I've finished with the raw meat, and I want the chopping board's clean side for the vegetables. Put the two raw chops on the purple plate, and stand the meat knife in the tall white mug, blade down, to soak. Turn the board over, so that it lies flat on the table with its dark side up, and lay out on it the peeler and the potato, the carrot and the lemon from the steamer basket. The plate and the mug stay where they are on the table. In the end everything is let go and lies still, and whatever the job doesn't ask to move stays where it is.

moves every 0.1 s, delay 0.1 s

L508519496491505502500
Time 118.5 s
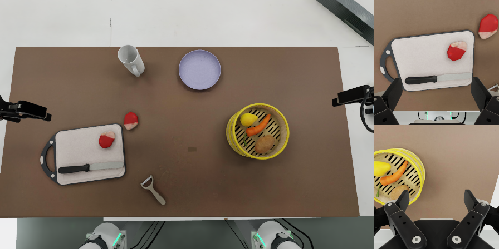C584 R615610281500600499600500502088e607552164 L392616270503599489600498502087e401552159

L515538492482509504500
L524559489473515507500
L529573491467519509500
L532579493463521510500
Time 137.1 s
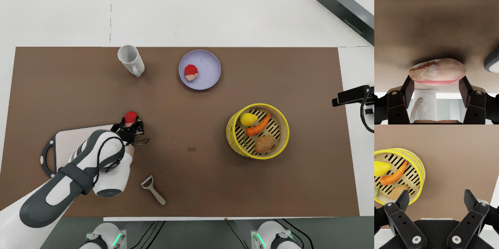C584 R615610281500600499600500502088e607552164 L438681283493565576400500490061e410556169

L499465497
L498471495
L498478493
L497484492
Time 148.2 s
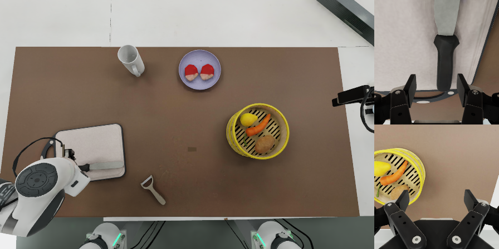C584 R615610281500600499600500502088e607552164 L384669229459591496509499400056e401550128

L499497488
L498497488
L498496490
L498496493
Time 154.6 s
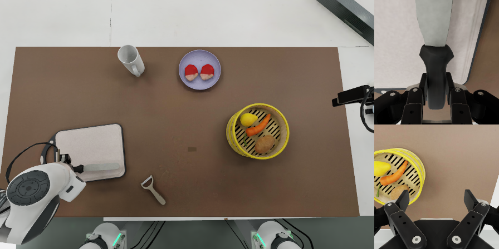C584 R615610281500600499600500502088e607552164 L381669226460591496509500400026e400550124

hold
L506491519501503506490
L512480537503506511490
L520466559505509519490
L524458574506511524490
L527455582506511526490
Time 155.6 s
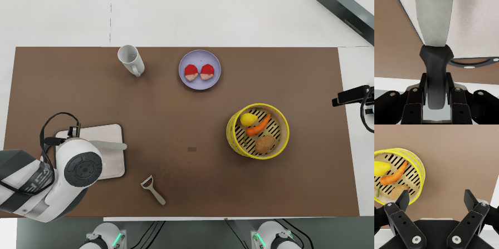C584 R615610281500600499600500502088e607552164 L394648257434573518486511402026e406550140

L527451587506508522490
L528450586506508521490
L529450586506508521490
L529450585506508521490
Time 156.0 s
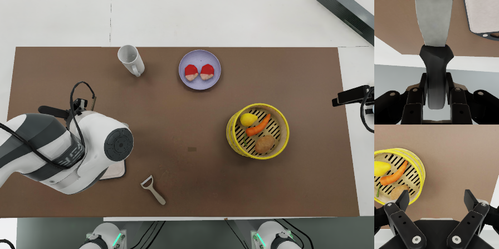C584 R615610281500600499600500502088e607552164 L401632280423557530473514405026e410552156

L529450586505508521490
L530450586505508520490
L530451586505508520490
L530453586506508521490
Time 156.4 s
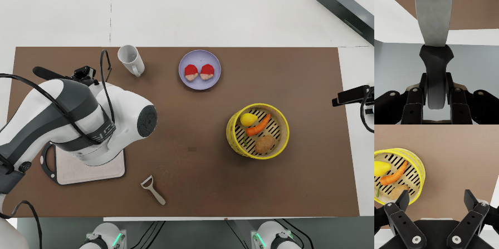C584 R615610281500600499600500502088e607552164 L410616303418539542460513409026e414558171

L529455587506509522490
L530460589507509523490
L530465590508510525490
L529473587508509524490
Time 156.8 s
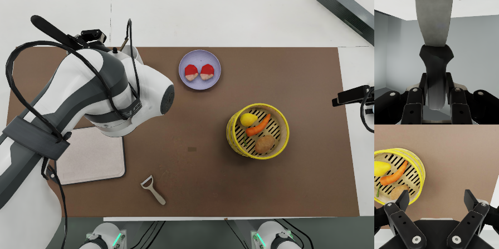C584 R615610281500600499600500502088e607552164 L419601326418518554446509416026e420568185

L528480585508510524490
L522491569507507519490
L516500554506505515490
L509510535504502510490
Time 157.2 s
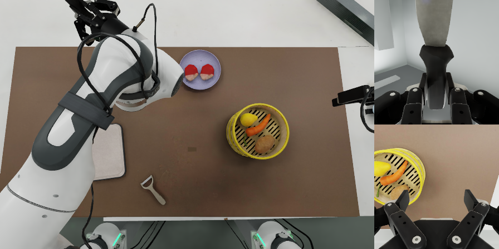C584 R615610281500600499600500502088e607552164 L427596347423497563436502423026e426582198

L504516521503501506490
L502522512502500504490
L502526507502500503490
L502532504503500503490
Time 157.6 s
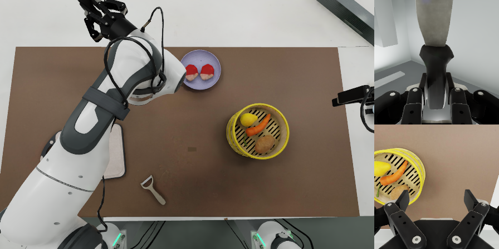C584 R615610281500600499600500502088e607552164 L430602353424493565435499424026e429591202

L503539502504500502490
L503545499504500503490
L503548497504500503490
L503545495504499503490
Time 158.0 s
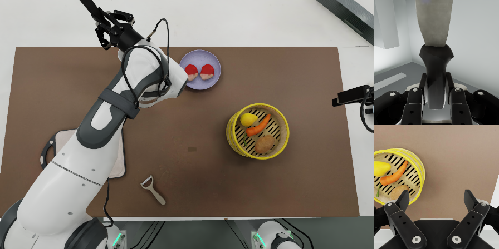C584 R615610281500600499600500502088e607552164 L432613353424494565435499424026e430594204

L502542495504499503490
L501534496504499503490
L500528497504500503490
L499520499504500503490
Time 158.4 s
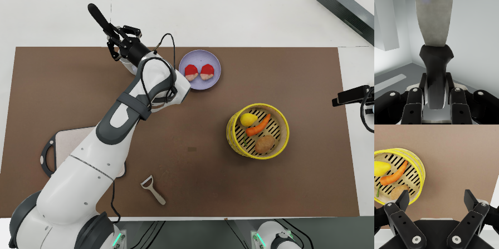C584 R615610281500600499600500502088e607552164 L433626351424493565435499424026e432597205

L498514499504500503490
L497507500503500503490
L497503500503499503490
L497501500504499503490
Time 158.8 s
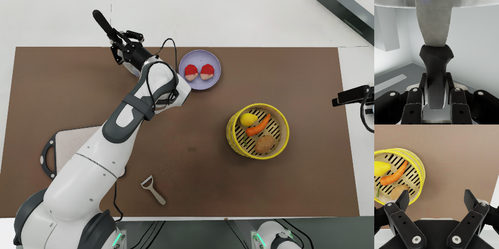C584 R615610281500600499600500502088e607552164 L434630351424493565435498424026e433599205

L497501501504499503490
L497501501504500502490
L497501501503500502490
L497502501503500502490
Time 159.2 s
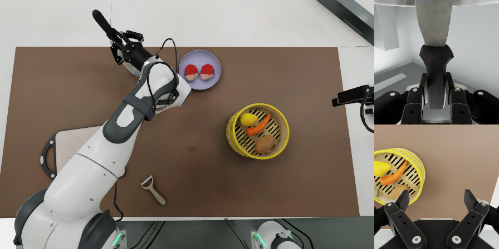C584 R615610281500600499600500502088e607552164 L434630351424492565435499424026e433599205

L498502501
L499502501
hold
hold
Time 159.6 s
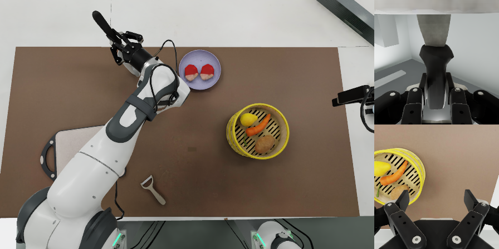C584 R615610281500600499600500502088e607552164 L433631351424489565435499424026e433600206

L500498500
L500498500
L500498500
L500498500
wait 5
L500500500499500500535
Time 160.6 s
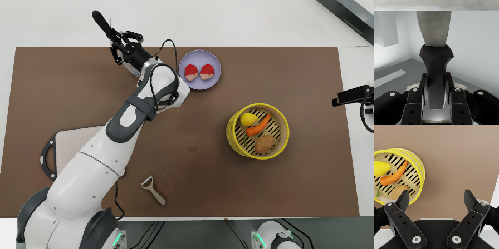C584 R615610281500600499600500502088e607552164 L433631351424489565435500424026e433600206

L500500500499500500535
L500500500499500500535
L500500500499500500526
L500501500499500500514
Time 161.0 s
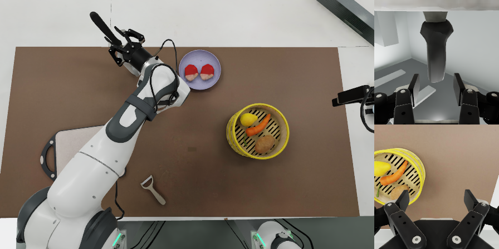C584 R615610281500600499600500502088e607552164 L433630351424489565435500424053e433600206

hold
hold
hold
hold
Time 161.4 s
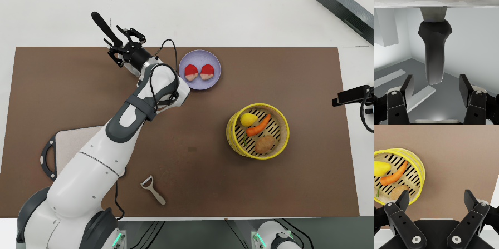C584 R615610281500600499600500502088e607552164 L433630351424489565435500424062e433600206

hold
hold
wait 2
L510498491
L521495482
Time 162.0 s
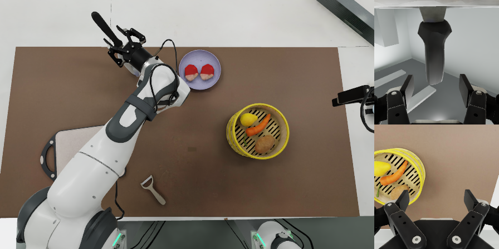C584 R615610281500600499600500502088e607552164 L433630351424489565435499424062e433600205

L523495468501497497500
L520496456502494494500
L499504445506488487481
L479512440509483481481
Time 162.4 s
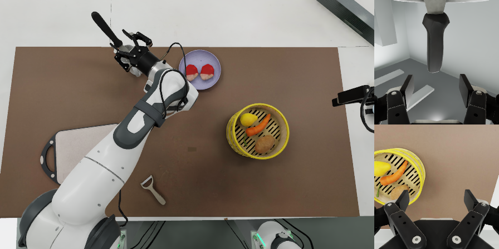C584 R615610281500600499600500502088e607552164 L440629344422490562437502422061e436597203

L457520436512478476482
L443524435514476472500
L437527433515474471500
L435527432516473470500
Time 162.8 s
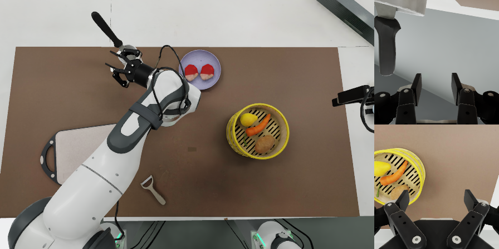C584 R615610281500600499600500502088e607552164 L429635326410504542460524412042e435591200

L435526431516473470500
L437525430516473470500
L438525428516473470500
L440526428517473470500
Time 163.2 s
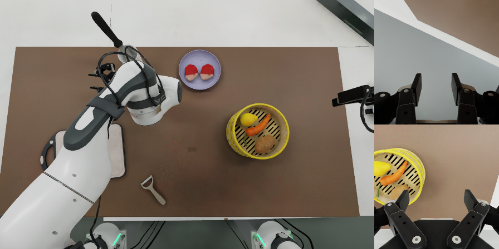C584 R615610281500600499600500502088e607552164 L410643308406528517498545411042e426580196

L441526428517473470500
L442526427517473470500
L443526427517473471500
L444526426518473471500
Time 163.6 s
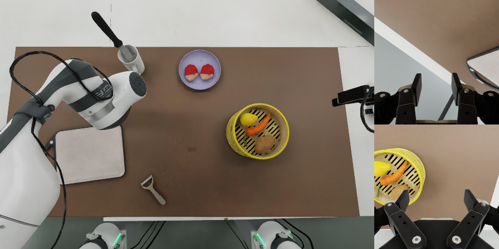C584 R615610281500600499600500502088e607552164 L391652290417556497538553424042e413568186

L444526425518472471500
L445526425517472471500
L445525425517471472500
L447525427517471472500
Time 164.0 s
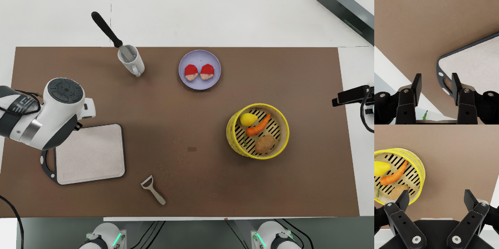C584 R615610281500600499600500502088e607552164 L372660271441580487573545448042e403557171

L449525428517471472500
L451524430517472471500
L453522434516473472500
L455520438516474474500
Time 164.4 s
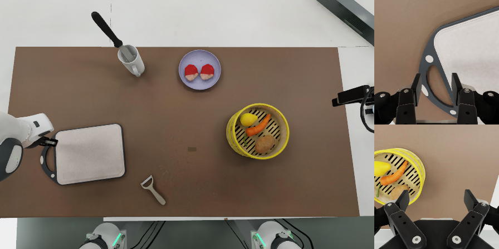C584 R615610281500600499600500502088e607552164 L354669251473595488595525481042e397552155

L465516450513479479500
L474513460511483483500
L490507478507490489500
L500502491504495494500
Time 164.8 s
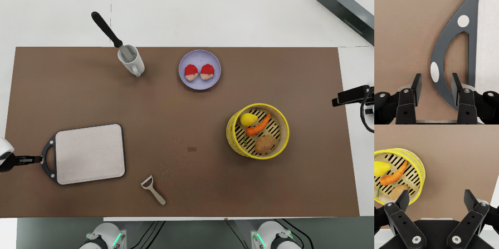C584 R615610281500600499600500502088e607552164 L340675235497600497600504505042e395550147

L507498499502498498500
L508496502
L508496502
L508496502
L507497502
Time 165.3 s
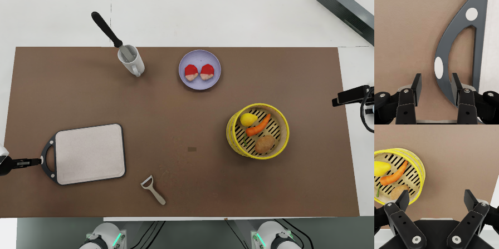C584 R615610281500600499600500502088e607552164 L339675234499600499600501508042e394550146

L505498500
L503499499
hold
hold
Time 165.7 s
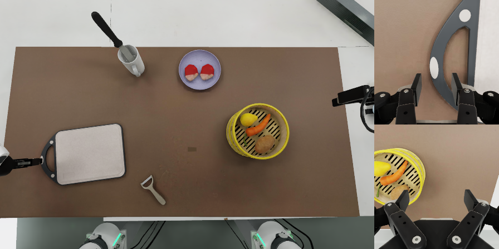C584 R615610281500600499600500502088e607552164 L341675234500600500600500508042e395550145

hold
hold
hold
L499508501
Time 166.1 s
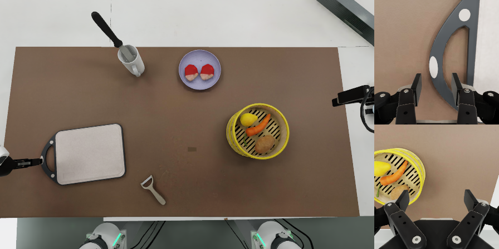C584 R615610281500600499600500502088e607552164 L341675234500600500600500508042e395550145

L499515501
L499518501
L498520501
L497520502
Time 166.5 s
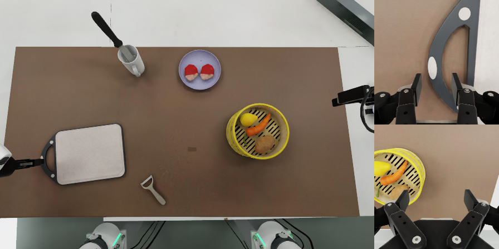C584 R615610281500600499600500502088e607552164 L342676233500600501600500508042e395550145

L496519503
L496518504
L495517504
L495517504
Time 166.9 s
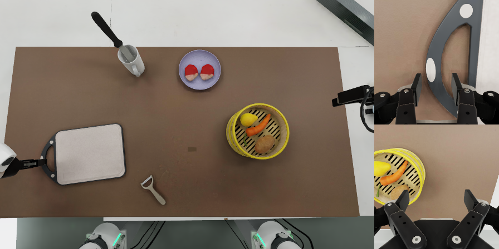C584 R615610281500600499600500502088e607552164 L342680233500600501600500509042e394550146

L495516504
L496516504
L496515504
L496513504
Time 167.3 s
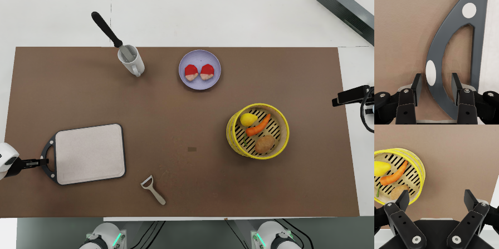C584 R615610281500600499600500502088e607552164 L342682233500600501600500509042e394550148

L496511504
L496509504
L496509504
L496508504
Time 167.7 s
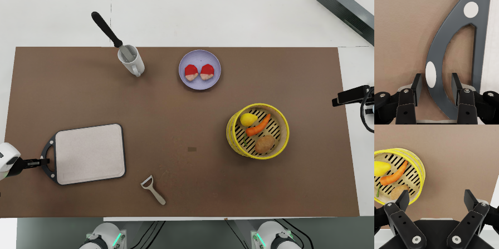C584 R615610281500600499600500502088e607552164 L342683233500600501600500509042e393551149

L496505504
L500500500500500500500
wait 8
L500501500
L500503500
L500503500
L500503500
L500503500500500500460
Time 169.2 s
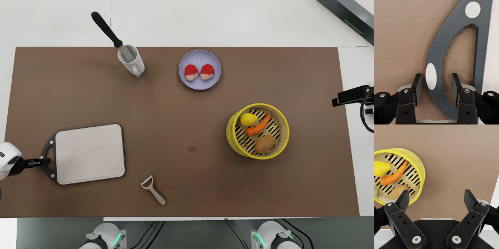C584 R615610281500600499600500502088e607552164 L342684233500600500600500509042e393551149

L500503499500500500460
L500502499500500500460
L501501497499500500475
L501501497499500500475
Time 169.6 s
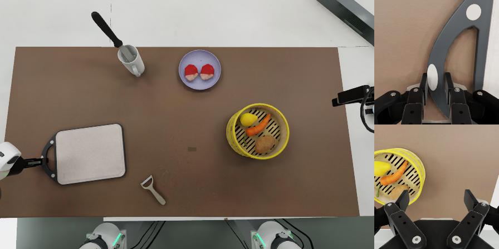C584 R615610281500600499600500502088e607552164 L342683234499600501600500509025e393551149

L501501497499500500475
L501501497
L501501497
L501501497
L501501497
L499485497498501504490
L497470498497501508490
L497449498497501514490
L497429500497501519490
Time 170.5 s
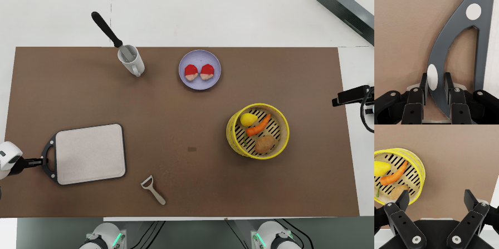C584 R615610281500600499600500502088e607552164 L342682233496600499600504509025e394551148

L498414500498501522490
L498429498500500517490
L498428497501500518490
L498426496500499520490
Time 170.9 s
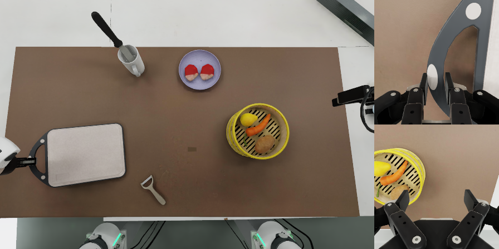C584 R615610281500600499600500502088e607552164 L343666234479598495598521507025e399549139

L499418497499499524490
L503411498499499526490
L499429497500499520490
L501429497500499521490
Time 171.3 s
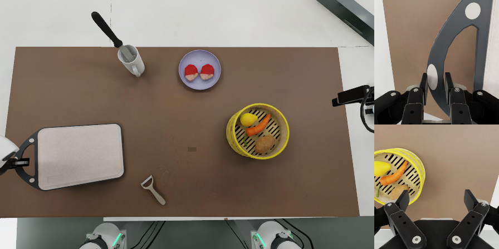C584 R615610281500600499600500502088e607552164 L346648235461592492592540505025e405550131

L503427497500499523490
L508418499500499526490
L515413500499499528490
L520411500500499529490
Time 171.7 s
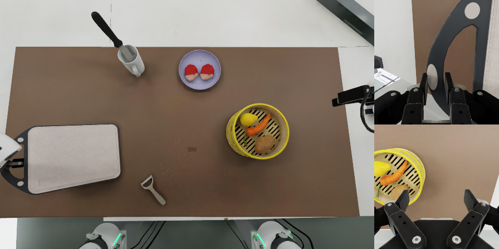C584 R615610281500600499600500502088e607552164 L351633235444582490582557503025e409550127

L524413500500500530490
L526415501500500530490
L530418502500499530490
L533421503500499530490
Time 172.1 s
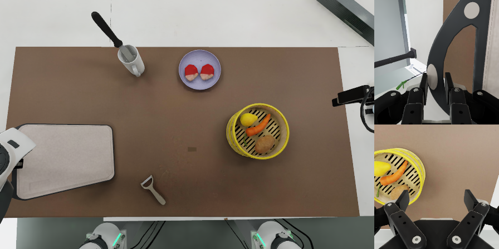C584 R615610281500600499600500502088e607552164 L360613236424563488564577500025e414551125

L536426506500499529490
L539432510500499529490
L539441513500499527490
L537450514501499525490
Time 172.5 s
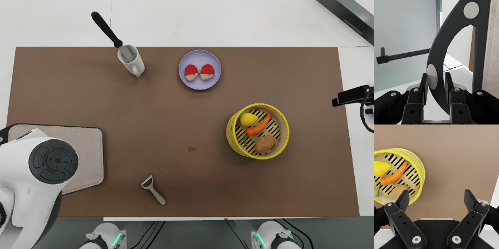C584 R615610281500600499600500502088e607552164 L373597235409539487539592496025e417551128

L530458514501499520490
L525464512502499518490
L521466510502498516490
L518468508502498514490
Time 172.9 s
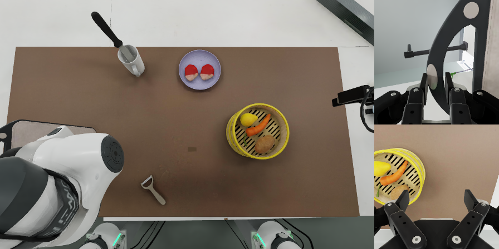C584 R615610281500600499600500502088e607552164 L383590238403520488521598493025e417551136

L517470507502499512490
L514471506503499511490
L511472505503499510490
L510472504504499509490
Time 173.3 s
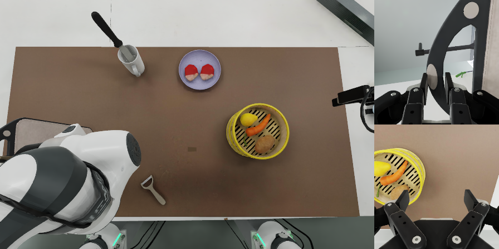C584 R615610281500600499600500502088e607552164 L389588239401511487512599492025e416551142

L509473504504499509490
L509473503504499509490
L510474503503499509490
L507475503503499507490
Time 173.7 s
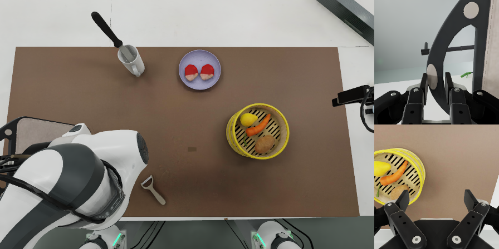C584 R615610281500600499600500502088e607552164 L391587240401505488506599491025e416551145

L505476502504499506490
L502476502504498505490
L501476501504498505490
L501476501504498504490
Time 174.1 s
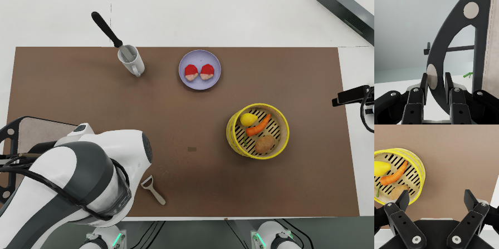C584 R615610281500600499600500502088e607552164 L393587240401503488504599491025e415551147

L501476501504499504490
L501480501504499503490
L501487500
L500494500
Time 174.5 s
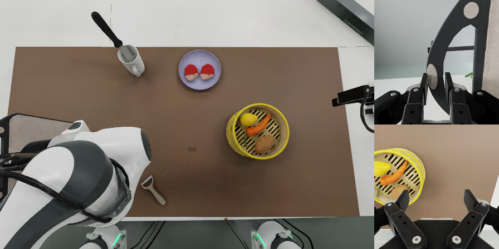C584 R615610281500600499600500502088e607552164 L393582240401501486502600494025e415551148

hold
hold
hold
hold
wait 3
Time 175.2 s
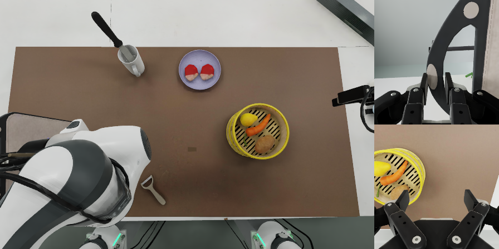C584 R615610281500600499600500502088e607552164 L393581241401500486501600495025e415551148

L517500505500507502490
L535501512500513503490
L554503519501519504490
L565505523501523504490
L571506526501526504490
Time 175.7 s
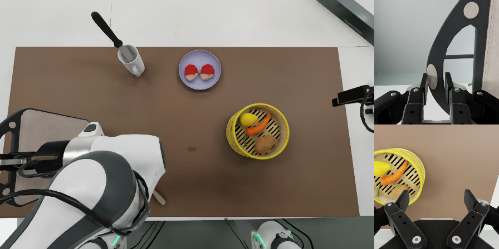C584 R615610281500600499600500502088e607552164 L403580244400497498497600495025e416551149

L573507529502527504490
L574507531502528504490
L574508531502528504490
L575509532502528504490
